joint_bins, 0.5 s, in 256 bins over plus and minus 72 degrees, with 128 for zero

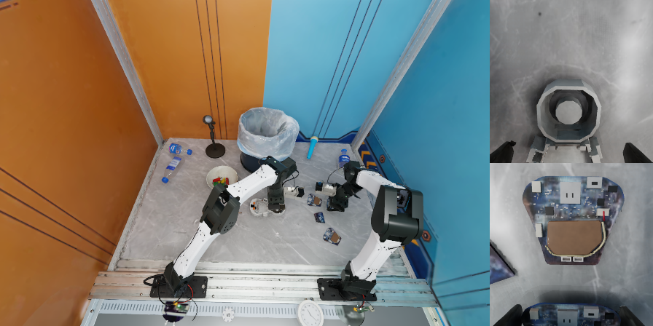R joints -10 108 71 -51 -12 -80, 344 -329 28, 8 19 -98, 94 -34 1, 72. L joints -47 137 127 -74 8 45, 318 -70 66, -4 -17 -98, -100 4 3, 86. Camera -119 75 865, 64 0 -77, 1 -100 1

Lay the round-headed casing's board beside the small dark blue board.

128 128 128 128 128 129 179 128 127 126 129 127 128 238
